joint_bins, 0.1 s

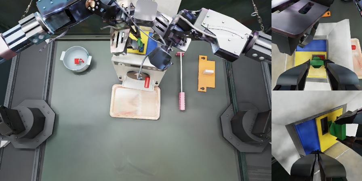R joints -30 4 -1 -15 54 -92, 294 -51 227, 37 41 -83, 27 81 52, 0. L joints 34 13 -16 -14 68 47, 258 2 246, 3 -48 -87, -99 13 -10, 27. Camera -5 0 703, 22 2 -98, 1 -100 -1

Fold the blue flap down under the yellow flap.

128 128 128 128 128 128 1 128 129 128 128 128 128 0
